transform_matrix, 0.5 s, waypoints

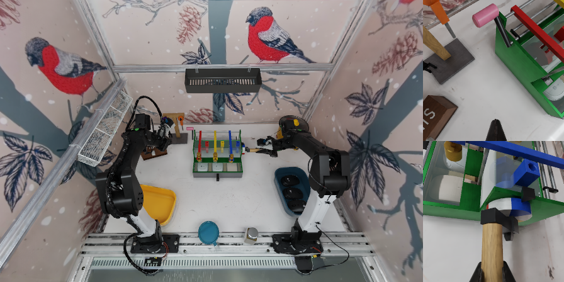R 411 -189 124, 23 72 -66, 94 1 34, 17. L 413 272 193, 51 -43 -75, -64 -77 1, 0. Camera -150 55 848, 66 1 -75, 0 -100 -1
right matrix: -0.249 0.941 0.231 0.411 0.699 0.010 0.715 -0.189 0.670 0.339 -0.660 0.124; gripper: 0.017
left matrix: 0.580 -0.638 0.507 0.413 -0.471 -0.770 -0.430 0.272 0.664 0.010 -0.747 0.193; gripper: 0.000

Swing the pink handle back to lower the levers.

right matrix: -0.254 0.938 0.234 0.413 0.679 0.001 0.734 -0.187 0.689 0.346 -0.637 0.126; gripper: 0.043
left matrix: 0.580 -0.637 0.507 0.413 -0.471 -0.770 -0.429 0.272 0.664 0.010 -0.747 0.192
